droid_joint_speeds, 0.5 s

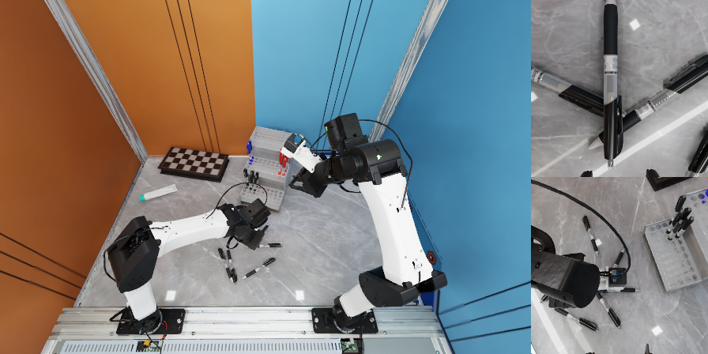R joints 19 87 125 -91 -24 -28, 264 -138 397, 36 56 -74, 83 -56 -3, 27. L joints -54 103 77 -44 -5 -19, 250 -8 83, 24 -17 -96, -57 -82 0, 30. Camera -126 -55 878, 65 0 -76, 0 -100 0

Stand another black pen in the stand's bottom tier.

[0.00, 0.00, 0.00, 0.00, 0.00, 0.00, 0.71, 0.01, 0.12, -0.19, 0.31, -0.02, 0.00, 0.68]
